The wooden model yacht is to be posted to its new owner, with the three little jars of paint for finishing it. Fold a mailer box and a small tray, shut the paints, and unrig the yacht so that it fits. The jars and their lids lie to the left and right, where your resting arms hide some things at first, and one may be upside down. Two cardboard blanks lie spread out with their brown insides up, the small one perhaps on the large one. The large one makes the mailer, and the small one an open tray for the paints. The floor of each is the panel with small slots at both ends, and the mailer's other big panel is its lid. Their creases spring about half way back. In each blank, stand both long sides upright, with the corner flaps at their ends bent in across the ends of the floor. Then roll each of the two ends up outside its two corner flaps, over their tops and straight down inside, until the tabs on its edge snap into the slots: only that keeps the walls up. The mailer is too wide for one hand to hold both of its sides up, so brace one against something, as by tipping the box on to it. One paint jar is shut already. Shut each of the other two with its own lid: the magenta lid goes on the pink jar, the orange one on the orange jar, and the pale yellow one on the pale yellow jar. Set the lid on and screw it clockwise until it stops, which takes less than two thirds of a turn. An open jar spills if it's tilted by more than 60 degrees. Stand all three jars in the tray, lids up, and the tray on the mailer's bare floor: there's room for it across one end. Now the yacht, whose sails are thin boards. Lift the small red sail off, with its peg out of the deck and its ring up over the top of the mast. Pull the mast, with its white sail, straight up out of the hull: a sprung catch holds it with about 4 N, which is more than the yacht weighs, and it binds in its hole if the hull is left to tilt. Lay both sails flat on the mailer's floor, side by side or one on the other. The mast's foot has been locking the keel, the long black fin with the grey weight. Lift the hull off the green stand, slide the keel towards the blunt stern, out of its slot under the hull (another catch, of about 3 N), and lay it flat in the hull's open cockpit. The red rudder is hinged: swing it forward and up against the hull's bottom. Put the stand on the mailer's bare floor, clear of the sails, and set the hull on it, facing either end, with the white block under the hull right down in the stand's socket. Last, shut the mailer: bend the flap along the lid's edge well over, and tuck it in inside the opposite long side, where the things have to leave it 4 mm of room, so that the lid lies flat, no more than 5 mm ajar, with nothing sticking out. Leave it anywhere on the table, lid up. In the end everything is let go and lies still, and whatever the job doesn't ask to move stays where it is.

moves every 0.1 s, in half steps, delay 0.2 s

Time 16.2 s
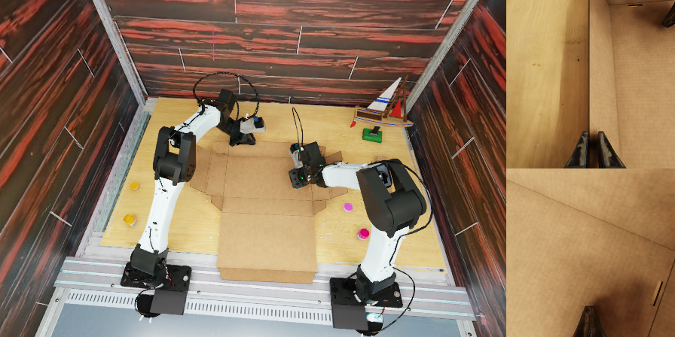C557 R541720386480585549593500538000 L502709417568574503495508400010

R521550456479500492500 L495522458480504506491
R521550456479500492500 L495524458480504506492
R521550458479500492500 L495512466480502506492
R521550456479500492500 L496502474478502506492
R521550456479500492500 L496496474478500506492
R521550456479500492500 L496494476484500505493
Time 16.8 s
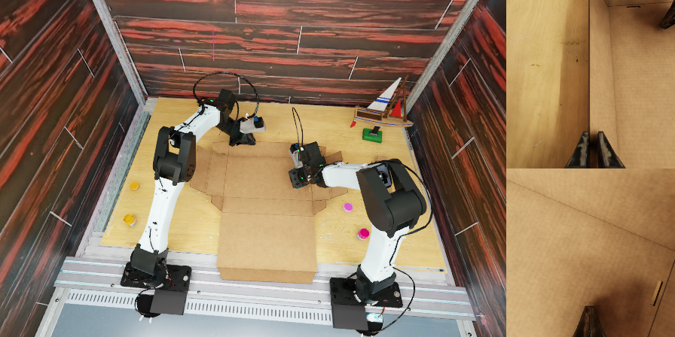C557 R541720386480585549593500538000 L502708417568574501495506400008

R521550456479500492500 L496496468488500503494
R521550456479500492500 L495496466490500503494
R521550456479500492500 L495496460490500503494
R521550456479500492500 L495498462488500505494
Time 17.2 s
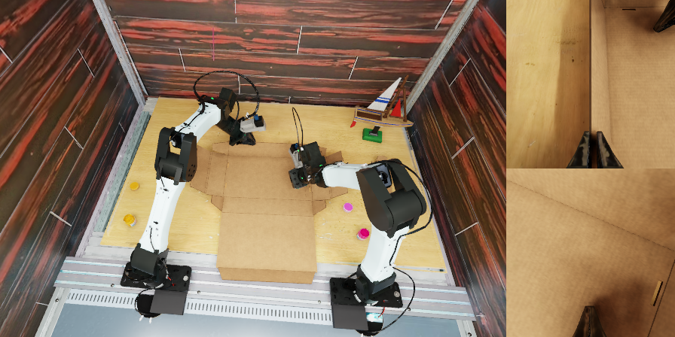C557 R541720386480585549593500538000 L502708416567574498495502400007

R521550456479500492500 L495500462488500505495
R521550456479500492500 L495502462490500505495
R521550456479500492500 L495504456488500507495
R521550456479500492500 L495504460488500507496
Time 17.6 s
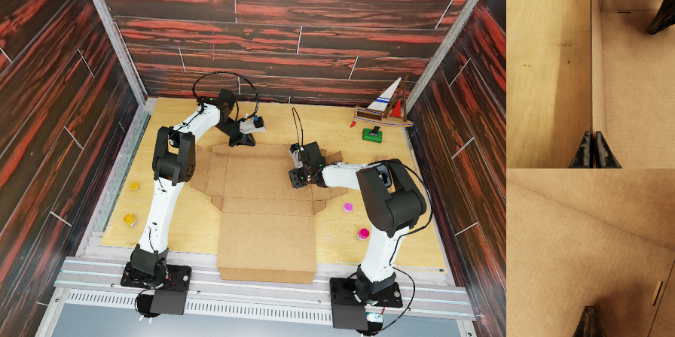C557 R541720386480585549593500538000 L502707414568573498495502400005

R521550456479500492500 L496506468490500507497
R521550456479500492500 L496506472490500507497
R521550456479500492500 L496506472490500507497
R521550456479500492500 L496506474490500507497
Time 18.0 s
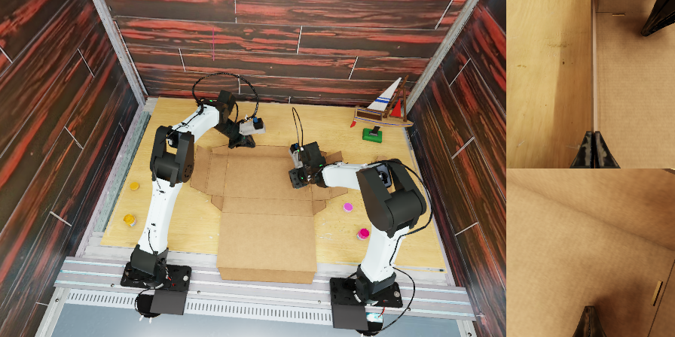C557 R541720386480585549593500538000 L502707412568573498495501400004

R521550456479500492500 L496506474490502507497
R521550456479500492500 L496506478492500507498
R521550456479500492500 L497506482492500507498
R521550456479500492500 L497506486494500506498
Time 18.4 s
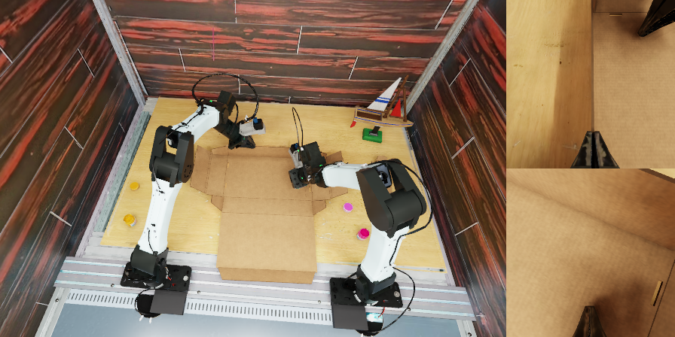C557 R541720386480585549593500538000 L502707410568573497495500400003

R521550456479500492500 L497506486494500504498
R521550456479500492500 L497506486494500504498
R521550456479500492500 L497506486494500504498
R521550456479500492500 L495506482496500504514
R521550456479500492500 L492508475498498504511
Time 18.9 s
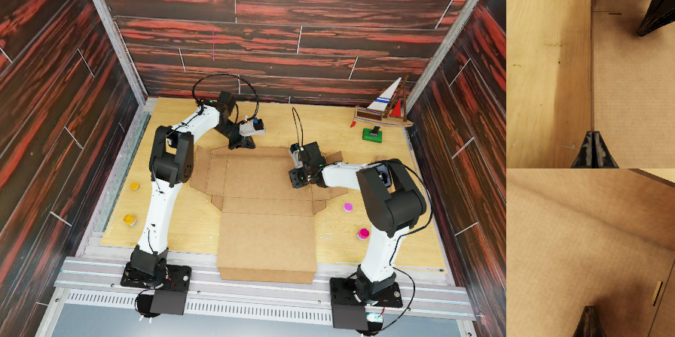C557 R541720386480585549593500538000 L502707410568573497495500400003

R521550456479500492500 L494506478498498502508
R521550456479500492500 L498488502506498498500
R521550456479500492500 L499492518508498495500
R521550456479500492500 L499500518506498494500
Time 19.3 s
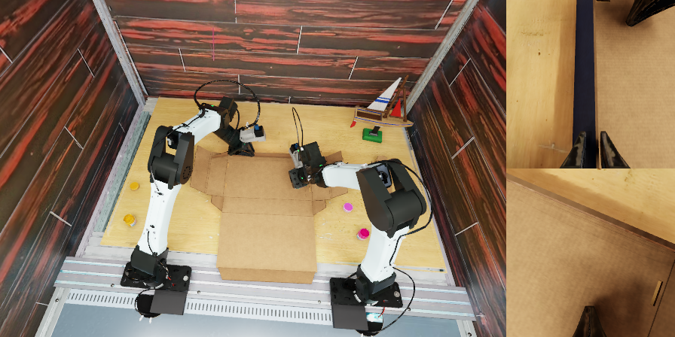C557 R541720386480585549593500538000 L501710405564576493494496400014

R521550456479500492500 L501502518506498494500
R521550456479500492500 L501508518506498494500
R521550456479500492500 L499512516506498494500
R521550456479500492500 L499516516506498494500
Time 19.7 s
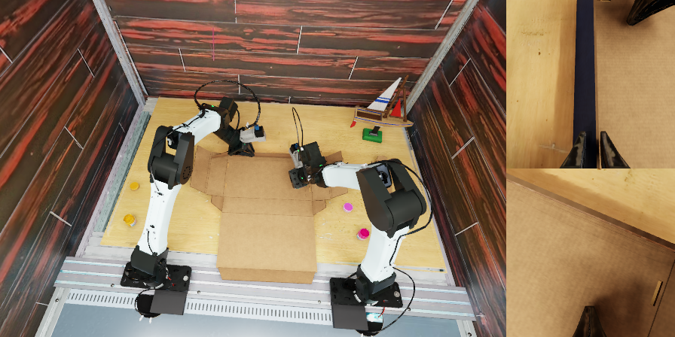C557 R541720386480585549593500538000 L501710405564577494494497400014

R521550456479500492500 L499516516504498494500
R521550456479500492500 L499512514504498494500
R521550456479500492500 L499510512502498496500
R521550456479500492500 L499510512
